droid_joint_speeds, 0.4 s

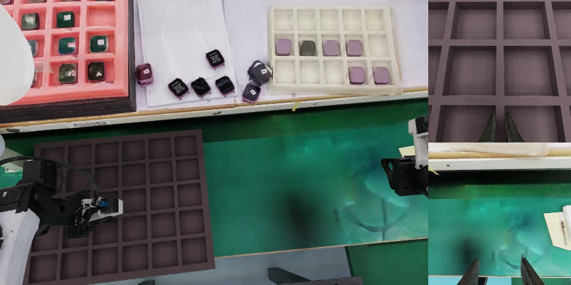R joints -29 80 93 -73 -16 -24, 300 -411 299, 56 1 -83, 1 -100 -1, 44. L joints 5 93 69 -75 36 95, 259 228 140, -7 -58 -81, -99 -3 10, 9. Camera 175 -21 949, 30 -3 -95, -9 -100 0

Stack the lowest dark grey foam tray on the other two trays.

[0.00, 0.00, 0.00, 0.00, 0.00, 0.00, 0.53, 0.14, 0.11, -0.16, 0.15, -0.02, 0.18, 1.00]
